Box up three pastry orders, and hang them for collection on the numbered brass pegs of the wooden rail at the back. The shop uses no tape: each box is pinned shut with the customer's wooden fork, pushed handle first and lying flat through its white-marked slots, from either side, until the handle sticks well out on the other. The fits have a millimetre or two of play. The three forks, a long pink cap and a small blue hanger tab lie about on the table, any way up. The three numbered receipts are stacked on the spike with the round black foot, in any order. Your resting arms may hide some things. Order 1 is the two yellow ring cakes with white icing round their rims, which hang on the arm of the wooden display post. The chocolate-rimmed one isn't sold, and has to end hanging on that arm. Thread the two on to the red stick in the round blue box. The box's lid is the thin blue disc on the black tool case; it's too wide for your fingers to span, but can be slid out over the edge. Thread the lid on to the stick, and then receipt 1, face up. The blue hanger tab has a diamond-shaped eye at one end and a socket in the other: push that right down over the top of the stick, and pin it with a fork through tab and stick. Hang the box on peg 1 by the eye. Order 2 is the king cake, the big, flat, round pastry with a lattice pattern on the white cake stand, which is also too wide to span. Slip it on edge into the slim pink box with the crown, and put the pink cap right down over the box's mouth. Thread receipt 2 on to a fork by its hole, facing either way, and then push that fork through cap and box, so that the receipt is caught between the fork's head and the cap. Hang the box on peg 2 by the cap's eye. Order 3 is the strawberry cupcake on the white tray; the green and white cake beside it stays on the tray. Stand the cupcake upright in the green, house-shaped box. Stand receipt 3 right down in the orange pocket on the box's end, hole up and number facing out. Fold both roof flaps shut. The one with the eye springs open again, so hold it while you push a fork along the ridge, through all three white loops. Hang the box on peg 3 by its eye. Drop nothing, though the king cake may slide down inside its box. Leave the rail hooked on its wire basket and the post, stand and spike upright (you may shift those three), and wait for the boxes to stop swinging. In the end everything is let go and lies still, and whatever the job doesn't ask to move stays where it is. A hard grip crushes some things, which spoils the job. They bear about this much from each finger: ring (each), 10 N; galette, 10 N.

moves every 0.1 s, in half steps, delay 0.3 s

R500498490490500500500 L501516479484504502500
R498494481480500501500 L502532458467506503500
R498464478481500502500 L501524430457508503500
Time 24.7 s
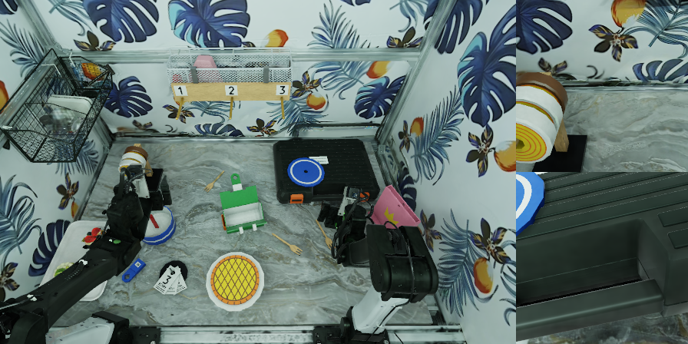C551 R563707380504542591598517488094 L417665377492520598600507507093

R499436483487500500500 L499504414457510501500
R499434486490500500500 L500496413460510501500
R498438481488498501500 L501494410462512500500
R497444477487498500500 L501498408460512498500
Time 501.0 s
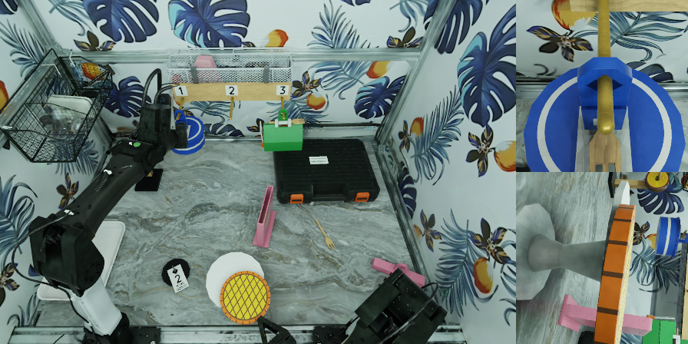C551 R497696289442519579484402513034 L435649412500551586600500500047

R465484517494496512500
R481492518495498509500
R491496515493498508500
R495496507493498508500
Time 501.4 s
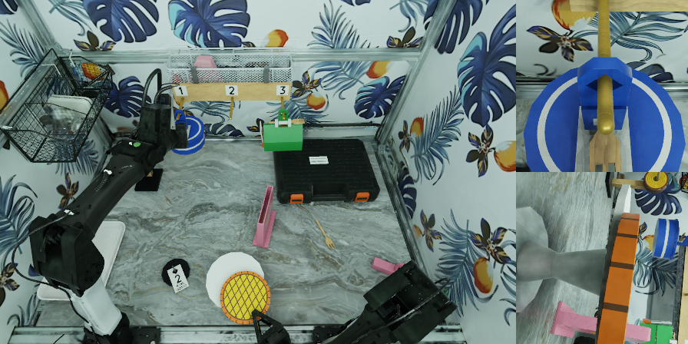C551 R494696294443517580484402510034 L435649412500551586600500500047

R497496502493496508500
R493496498493496511500
R494492499495496507500
R496490501495496504500
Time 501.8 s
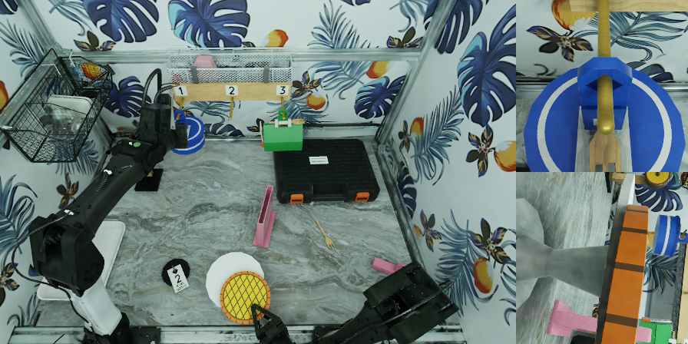C551 R494696296444517581484402510034 L435649412500551586600500500047

R496482501495496504500
R496476501495496504500
R494472499495498504500
R492470499494498505500
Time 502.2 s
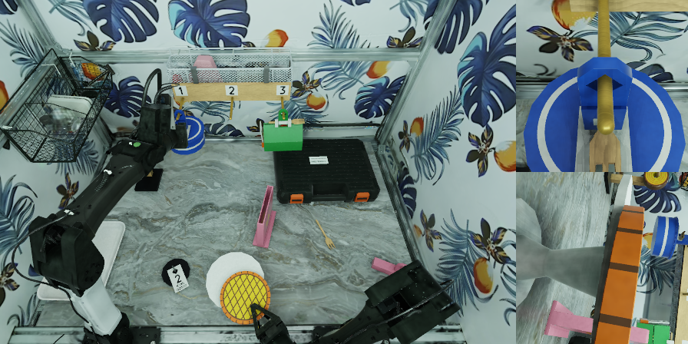C551 R494695296443517581484402509034 L435649412500551586600500500047

R488472497493498508500
R488474497491498512500
R489482496491498512500
R488484494491498512500
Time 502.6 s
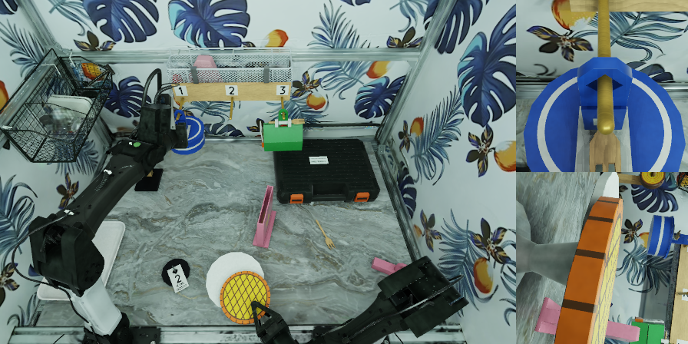C551 R494692297444517581483402509034 L435649412500551586600500500047

R488484494491498512483
R488484494491498512483
R486484496491498512490
R486484496490498513500
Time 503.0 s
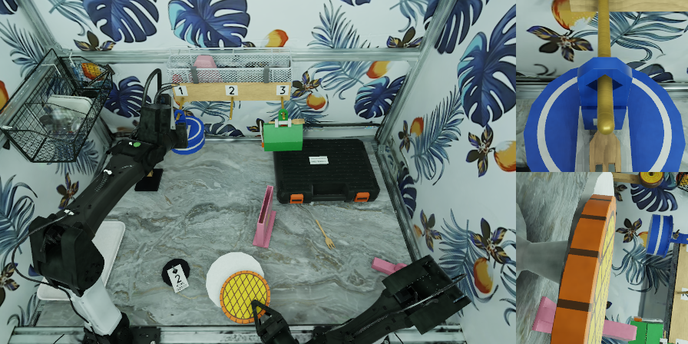C551 R494691297444518581482402509027 L435649412500551586600500500047

R488486494491498512500
R491490495493498511500
R495494497498498507500
R496498498
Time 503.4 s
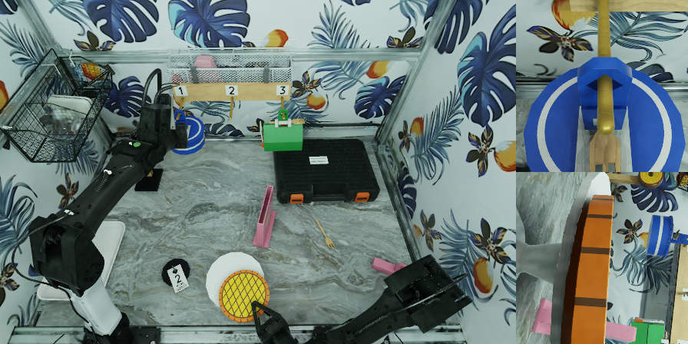C551 R493690297443518580485402511018 L435649412500551586600500500047

hold
R503504500
R505506503
R505508503
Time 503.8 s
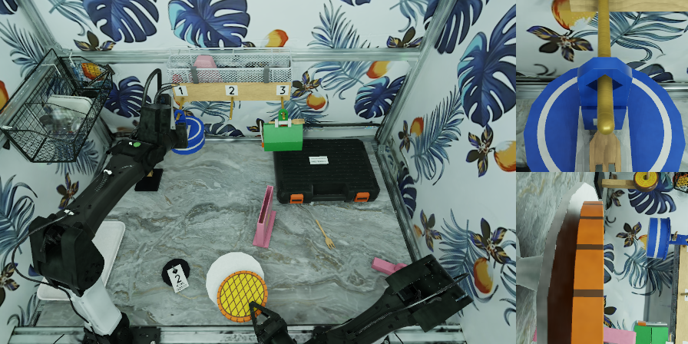C551 R492688296442517579489401513018 L435649412500551586600500500047

R505508503
R504506502
R504504502
hold
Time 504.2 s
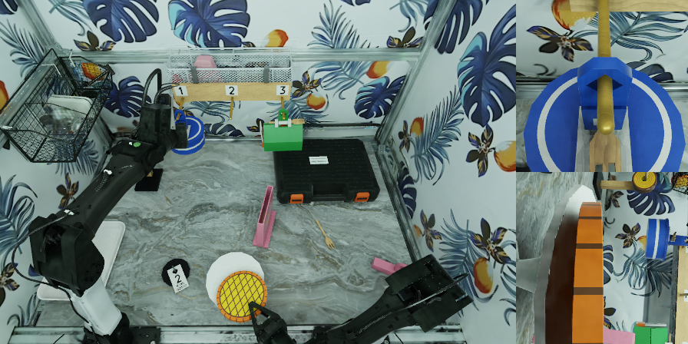C551 R492689296441517579488401512018 L435649412500551586600500500047

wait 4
R500500500499500498495
R500500500499500498495
R500500500500500500495
R497498500498500501495
R497496500
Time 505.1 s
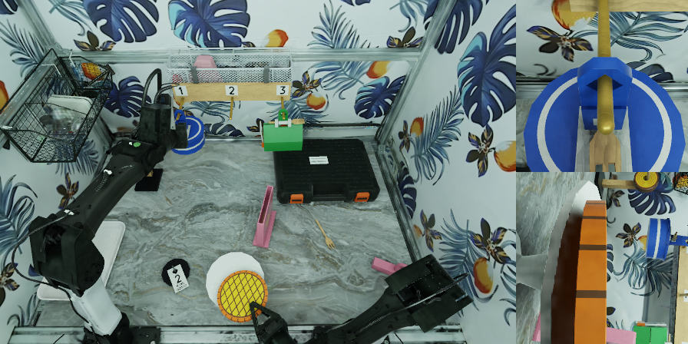C551 R493690296442517579487402512014 L435649412500551586600500500047

R497496500
R497496500
R497496500
R497496500
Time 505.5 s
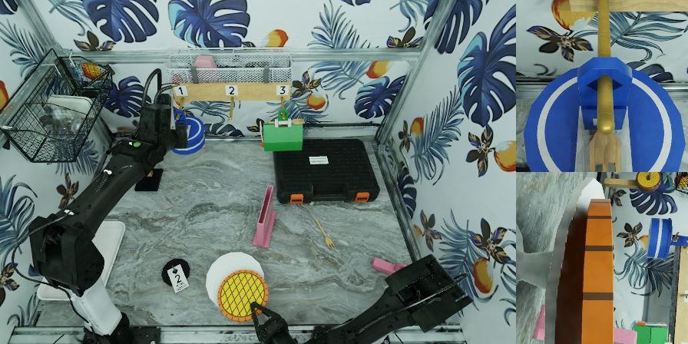C551 R493690297442518579486402512010 L435649412500551586600500500047

R498496497
R498496497
R499496498
R498496497
R498496497
R499496498
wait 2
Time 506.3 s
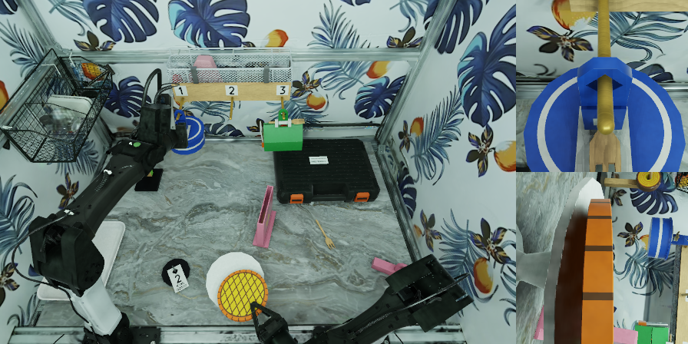C551 R493689297442518579487402513010 L435649412500551586600500500047

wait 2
R505494503503502495500
R509488505506502488500
R511466511500506497500
R511450517495512509500
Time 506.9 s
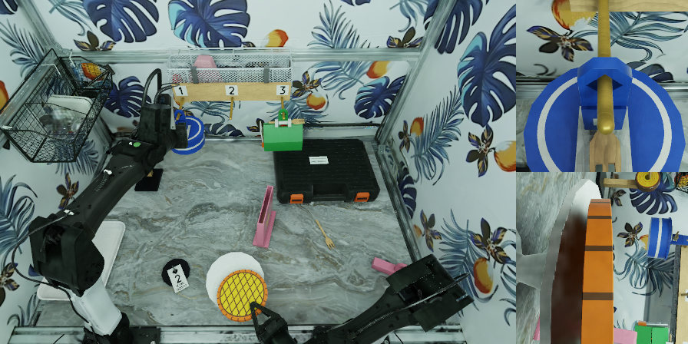C551 R493689297442518579487402512010 L435649412500551586600500500047

R515450529489520521500
R518456539485528527500
R522466547483534526500
R524470550481536528500
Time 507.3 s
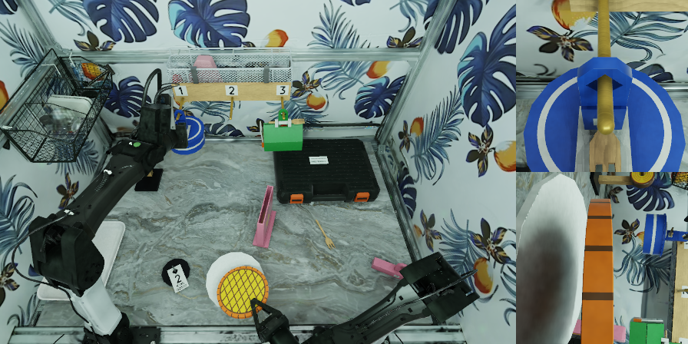C551 R493682298444518581492402517010 L435649412500551586600500500047

R525468551481538530500
R527472553481538530500
R525472551480538529500
R524472550480538529500
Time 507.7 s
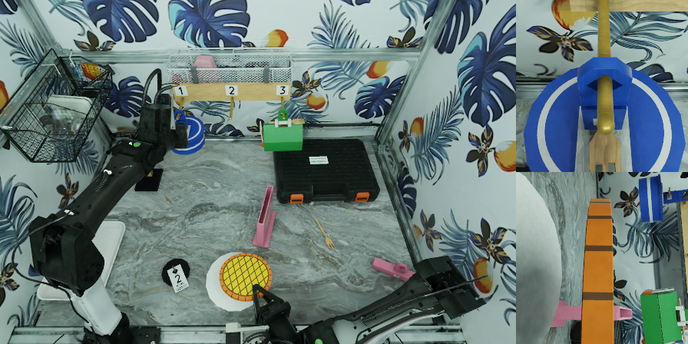C551 R495675305456520587512405528010 L435649412500551586600500500047

R522474547478536530500
R522478547478536530500
R522482547475536530500
R522482547475536530500
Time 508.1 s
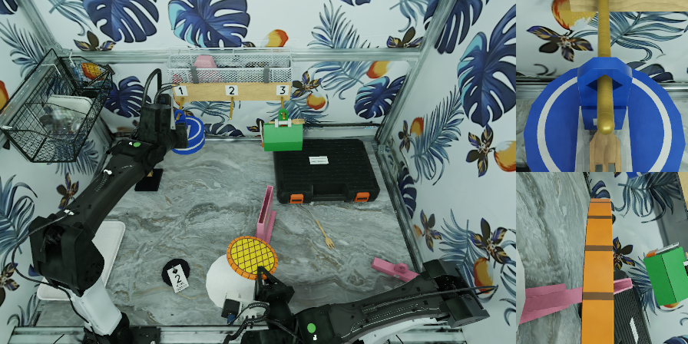C551 R497668313471523593535412533010 L435649412500551586600500500047

R520484545475536530500
R520486545475536530500
R519490544475536530500
R519492544475536530500
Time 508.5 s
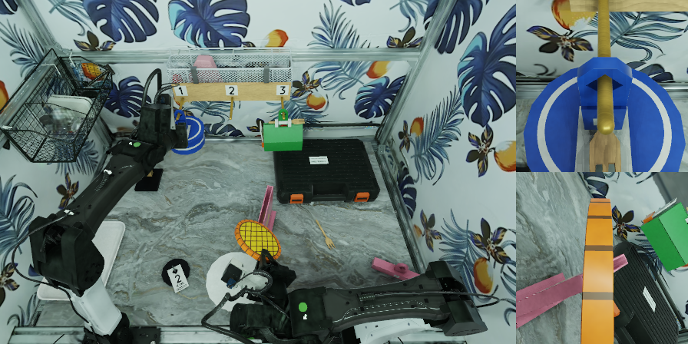C551 R500663321485530594557425533010 L435649412500551586600500500047

R518496542474534528500
R518496542474534528500
R518498542472534530500
R517498540472536530500
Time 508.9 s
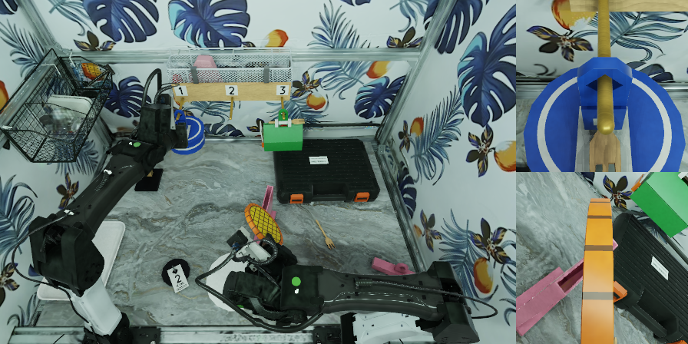C551 R502658329497540592576441528010 L435649412500551586600500500047

R518500539472536530500
R517502538472534530500
R519504536472534530500
R519502536471534531500
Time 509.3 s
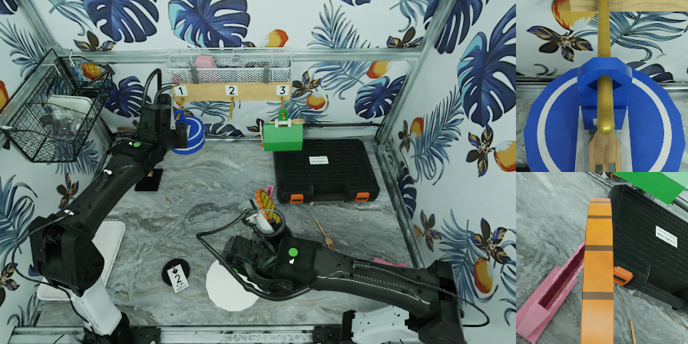C551 R504655337506551586590459518010 L435649412500551586600500500047

R516502536471534531500
R516502536471534531500
R515504532471534531500
R513508533470534529500
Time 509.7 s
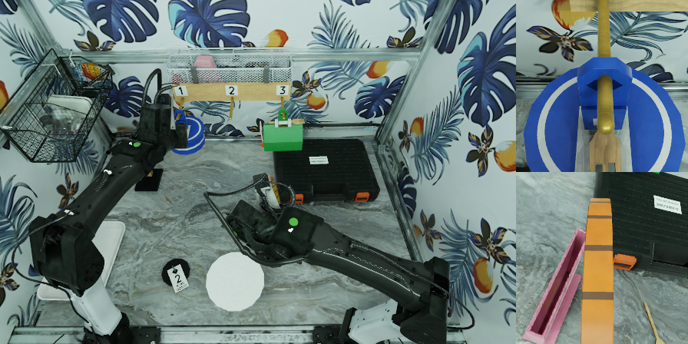C551 R507652345512562578598478503010 L435649412500551586600500500047

R508514517476524519500
R502516516481518512500
R498516514486512508500
R495510519489512509500
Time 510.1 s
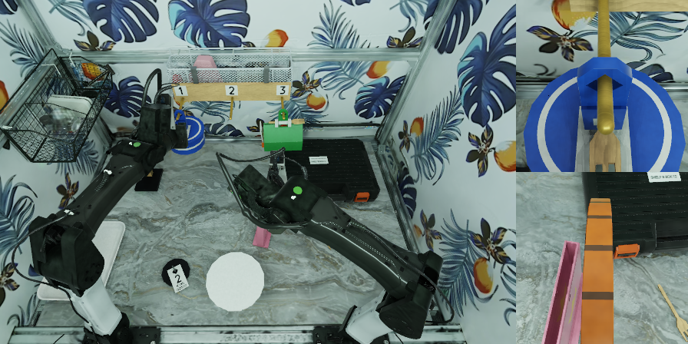C551 R510649353514572568599495485010 L435649412500551586600500500047

R496508518492510506500
R493510513494506502500
R490514510494504499500
R489516511
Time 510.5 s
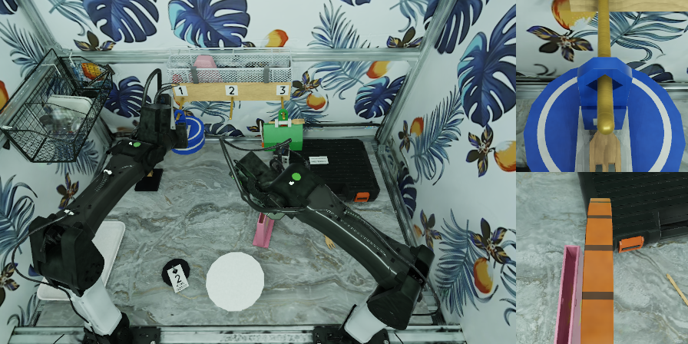C551 R509649355513575565598500479010 L435649412500551586600500500047

R487516513
R487518510
R489516506
R492516503
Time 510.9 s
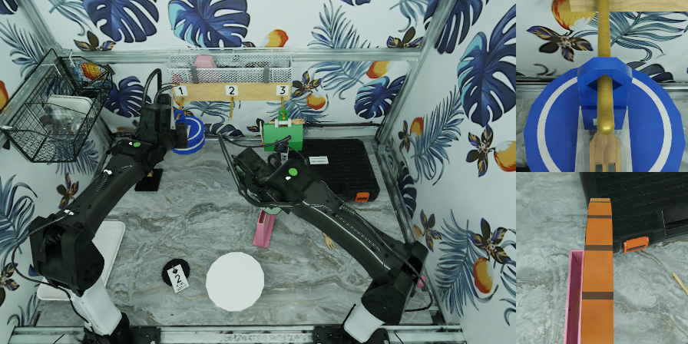C551 R508650356514576564597501478010 L435649412500551586600500500047

R494512502
R497512502
R497512502
R497512502
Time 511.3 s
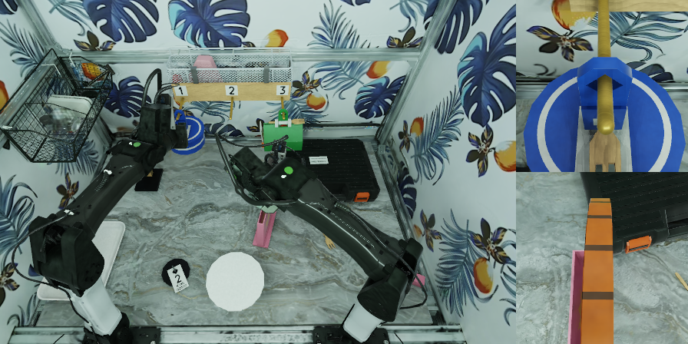C551 R507650357514576563597501477010 L435649412500551586600500500047

R497512502
R497510502
R498506501
hold
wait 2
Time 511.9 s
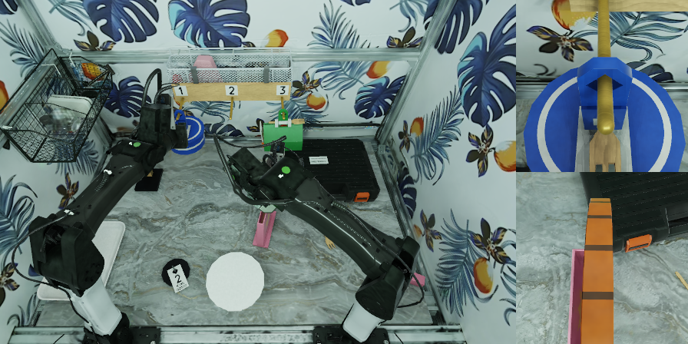C551 R506652357515577563597500477010 L435649412500551586600500500047

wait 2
R496500501
R491502502
R482504504
R475508504
R471508505
R468508505
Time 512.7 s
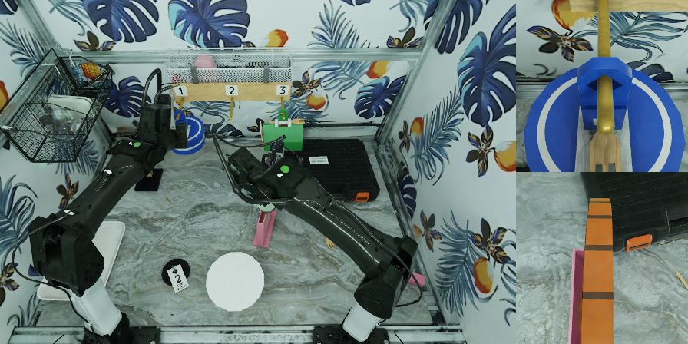C551 R506652358515577562597500477010 L435649412500551586600500500047

R474510503503500500500
R480512503
R487514503
R490520503
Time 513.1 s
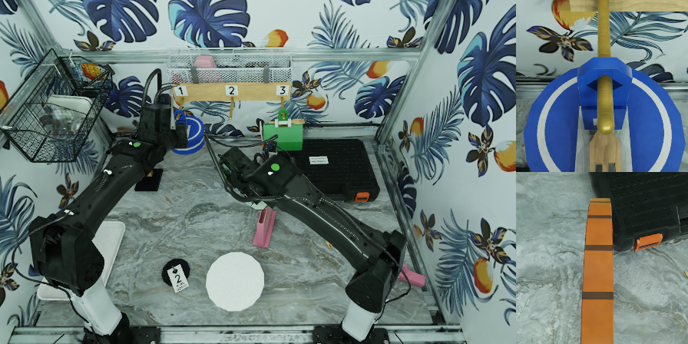C551 R501653359515577562597499477010 L435649412500551586600500500047

R492520503
R494524502
R496522501
R496520501
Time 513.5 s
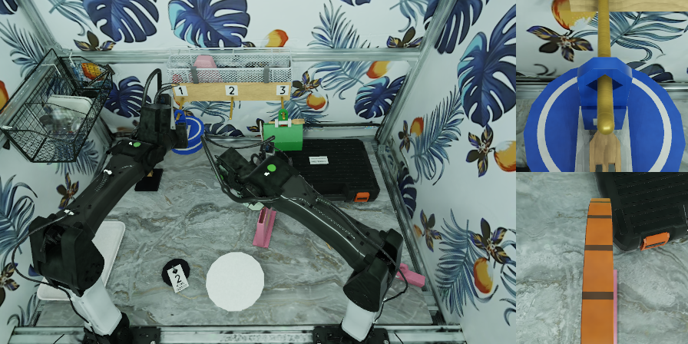C551 R500655359514577562597500477010 L435649412500551586600500500047

R499518498
R502512496
R502508496
R502500496
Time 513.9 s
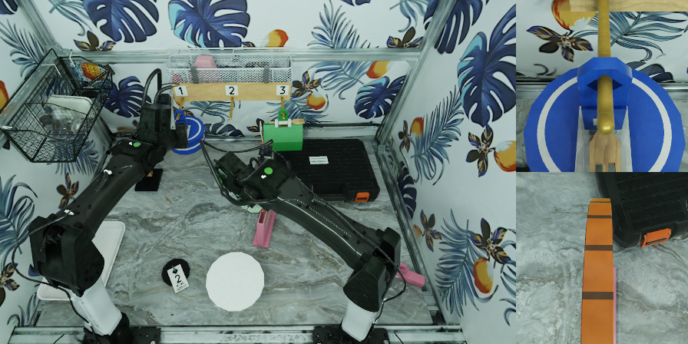C551 R500658359515578561597499477010 L435649412500551586600500500047

R502492496
R502492496
R502492496
R503492495
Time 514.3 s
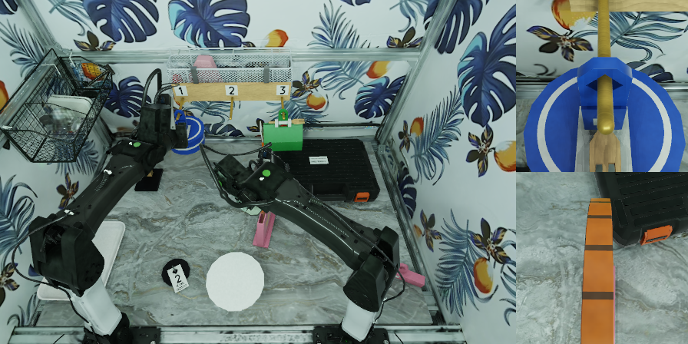C551 R500660359516578561597498477010 L435649412500551586600500500047

R503492495
R503492498
R503496500
hold
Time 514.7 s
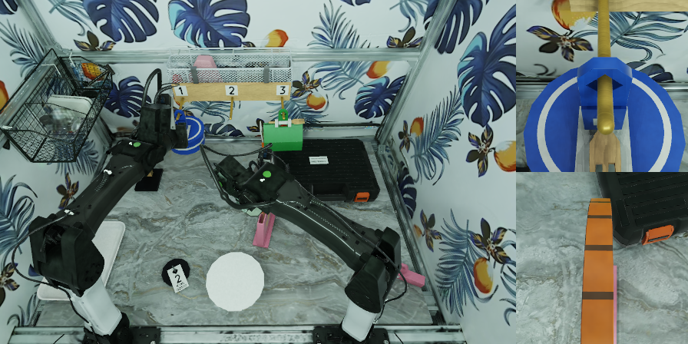C551 R500659359515577562597499478010 L435649412500551586600500500047

hold
hold
hold
hold
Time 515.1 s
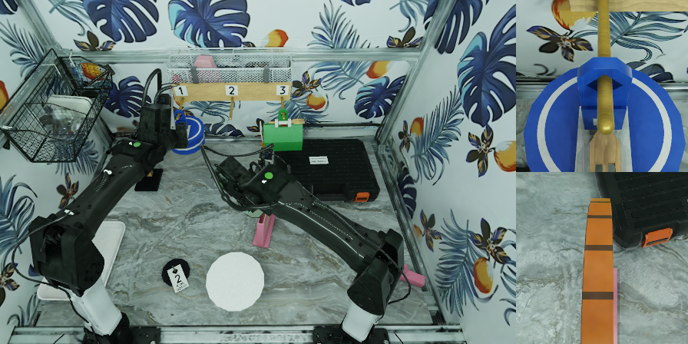C551 R500659359515576563597500477010 L435649412500551586600500500047

R498502501
R497504502
R496506501
R496510501
R496514501
R498516501
R498514501
R498512501
R498510501
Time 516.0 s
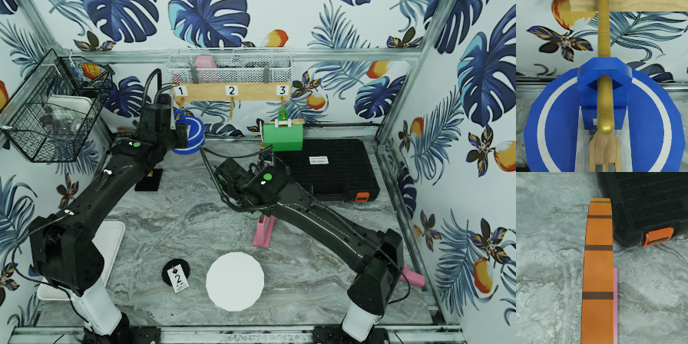C551 R500660359515576563597499477010 L435649412500551586600500500047

R498508501
R498508501
R498506501
R500506500
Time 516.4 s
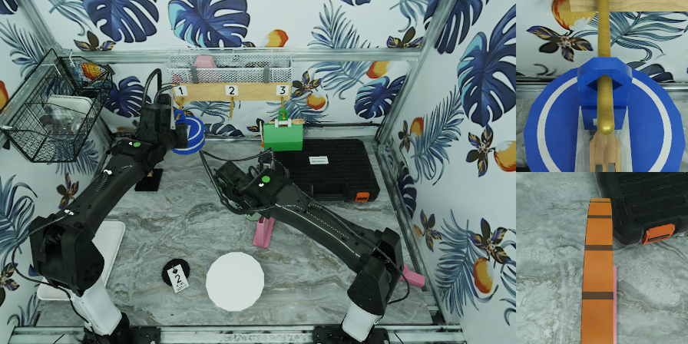C551 R500663359516577562597499477010 L435649412500551586600500500047

R502504499
hold
hold
R500496500
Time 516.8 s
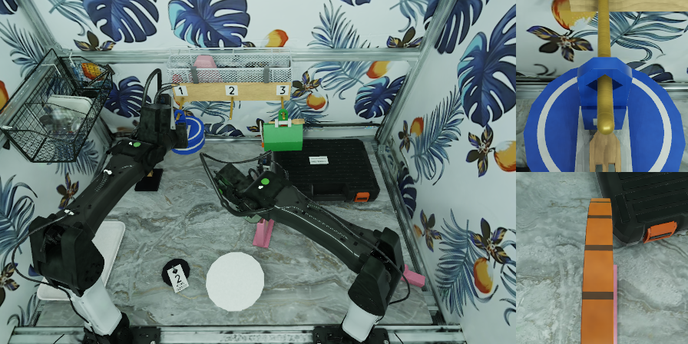C551 R500665358516577562597499477010 L435649412500551586600500500047

hold
hold
hold
hold
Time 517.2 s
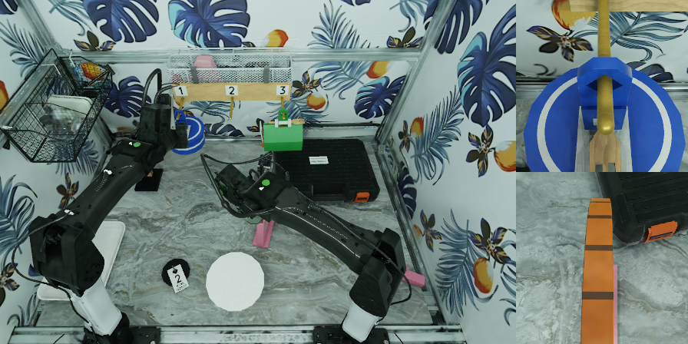C551 R500665358515576563597499477010 L435649412500551586600500500047

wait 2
R497506502
R492510506502500503500
R494520505
R495530504
R495530504
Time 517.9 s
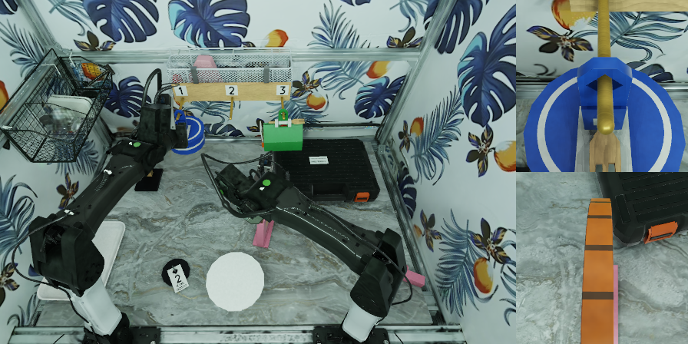C551 R500665359515576563597500477010 L435649412500551586600500500047

R495528504500500503500
R495522504
R497522505
R498522504
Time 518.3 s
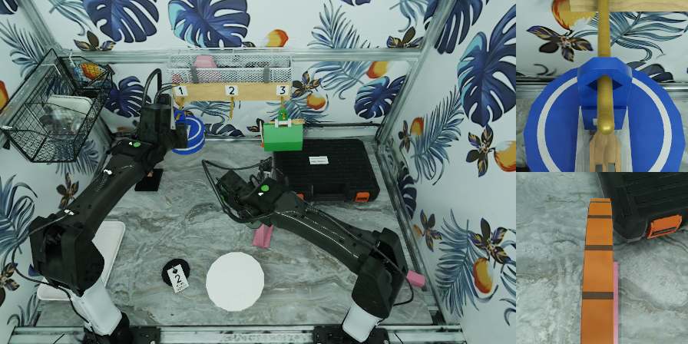C551 R500670358515576563597499477010 L435649412500551586600500500047

R497520502
R495518504
R497518505
R497512505
